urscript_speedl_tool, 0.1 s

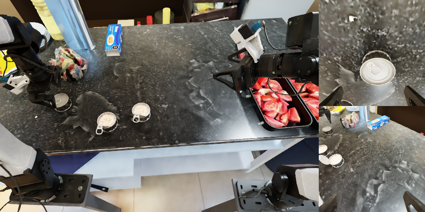R 186 363 381, -69 51 51, 60 1 80, 94. L -368 492 382, 2 100 -2, -13 2 99, 93. Camera 562, -1 83 56, 100 1 0

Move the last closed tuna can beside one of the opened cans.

speedl(in_tool([0.000, 0.000, 0.000, 0.00, 0.00, 0.00]), a=5) # right
rq_move(0) # right
speedl(in_tool([0.007, 0.001, 0.049, 0.00, 0.00, 0.00]), a=5) # left
rq_move(3) # left
